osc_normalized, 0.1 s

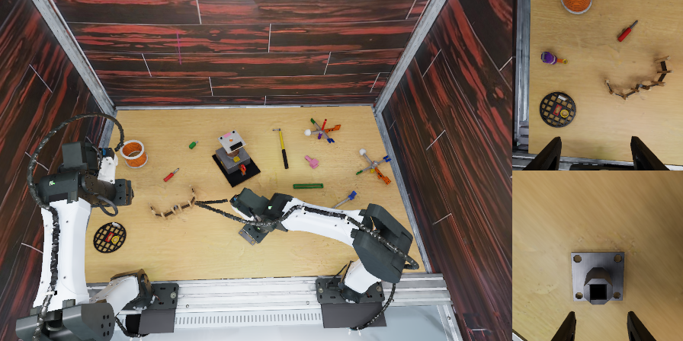R 184 -29 66, 16 19 -97, 74 -67 -1, 43. L 232 343 229, 37 3 -93, 7 -100 -1, 64. Camera -108 -8 936, 50 -3 -86, -3 -100 1

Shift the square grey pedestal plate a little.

[0.010, 0.002, -0.025, 0.000, 0.000, 0.000, 0.05, 0.000, 0.000, 0.000, 0.000, 0.000, 0.000, -0.39]
